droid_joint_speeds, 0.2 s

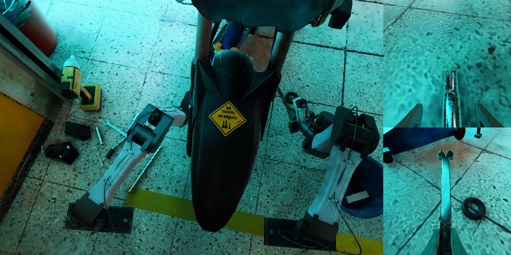R joints -17 162 64 59 -35 -28, 470 -356 89, 78 35 -52, 44 -90 5, 15. L joints -29 183 118 11 42 41, 434 -57 21, 6 -80 -60, -100 -9 2, 65. Camera 57 -8 1165, 28 5 -96, 7 -100 -3

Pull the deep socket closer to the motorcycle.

[0.28, 0.39, 0.11, 0.45, 0.40, 0.39, 1.00, 0.00, 0.01, 0.02, -0.02, 0.02, -0.02, 0.24]
